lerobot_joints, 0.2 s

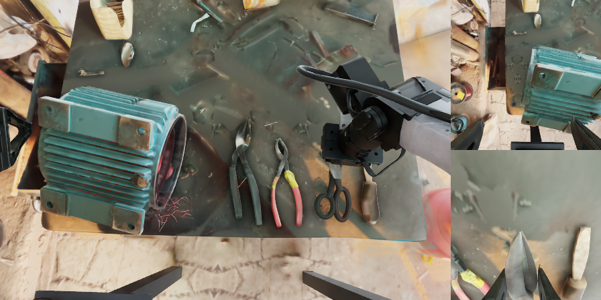R joints 26 112 79 -56 1 31, 325 -151 42, 2 1 -100, -8 -100 -1, 31. L joints 12 78 98 -84 5 11, 278 354 306, 46 1 -89, -1 -100 -1, 92. Camera 155 52 658, 28 3 -96, 2 -100 -2
{"right_j1.pos": 25.9, "right_j2.pos": 111.8, "right_j3.pos": 79.0, "right_j4.pos": -56.2, "right_j5.pos": 0.5, "right_j6.pos": 30.9, "right_grip.pos": 33, "left_j1.pos": 11.9, "left_j2.pos": 78.0, "left_j3.pos": 98.1, "left_j4.pos": -83.6, "left_j5.pos": 5.3, "left_j6.pos": 11.5, "left_grip.pos": 100}

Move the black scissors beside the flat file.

{"right_j1.pos": 25.8, "right_j2.pos": 114.9, "right_j3.pos": 77.1, "right_j4.pos": -53.9, "right_j5.pos": 0.5, "right_j6.pos": 29.3, "right_grip.pos": 0, "left_j1.pos": 11.9, "left_j2.pos": 78.0, "left_j3.pos": 98.1, "left_j4.pos": -83.6, "left_j5.pos": 5.3, "left_j6.pos": 11.5, "left_grip.pos": 100}
